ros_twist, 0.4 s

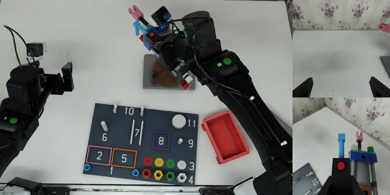R 395 -58 269, 56 57 -60, 71 -70 0, 26. L 357 237 207, 87 -10 -47, -8 -99 7, 90. Camera -23 -23 990, 34 0 -94, 1 -100 1

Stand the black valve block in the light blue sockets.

right_twist: {linear: {x: -0.088, y: 0.101, z: -0.066}, angular: {x: 0.00, y: 0.00, z: 0.25}}
right_gripper: {position: 0.000}
left_twist: {linear: {x: 0.000, y: 0.000, z: 0.000}, angular: {x: 0.00, y: 0.00, z: 0.00}}
left_gripper: {position: 0.090}
